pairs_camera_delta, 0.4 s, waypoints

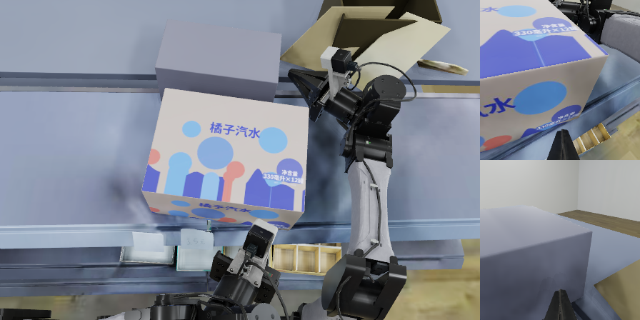R 110 -172 785, -81 -56 21, 59 -71 39, 0. L 40 134 645, 43 -58 69, 89 41 -21, 0. Camera 708, 7 -41 -91

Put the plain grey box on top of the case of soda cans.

R: position x=-1 y=+3 z=+5 rotation rx=-0.5 ry=-1.8 rz=-3.7 | L: position x=-6 y=-39 z=-58 rotation rx=-3.3 ry=+13.2 rz=+0.0
